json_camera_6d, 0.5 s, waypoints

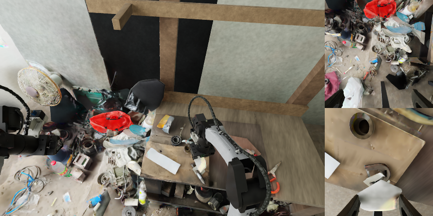R 179 236 837, 0 68 74, 97 -18 16, 55. L -417 135 630, 0 22 98, 100 0 0, 93. Camera 874, 0 -66 -75
{"right": {"position": [0.179, 0.236, 0.837], "rotation": [-0.239, -0.715, 0.657, 0.971, -0.179, 0.158], "gripper": 0.055}, "left": {"position": [-0.417, 0.135, 0.630], "rotation": [0.000, -0.976, 0.220, 1.000, 0.001, 0.003], "gripper": 0.093}}

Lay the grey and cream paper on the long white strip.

{"right": {"position": [0.019, 0.214, 0.843], "rotation": [-0.792, -0.455, 0.408, 0.611, -0.596, 0.521], "gripper": 0.053}, "left": {"position": [-0.417, 0.135, 0.630], "rotation": [0.000, -0.976, 0.220, 1.000, 0.001, 0.003], "gripper": 0.093}}
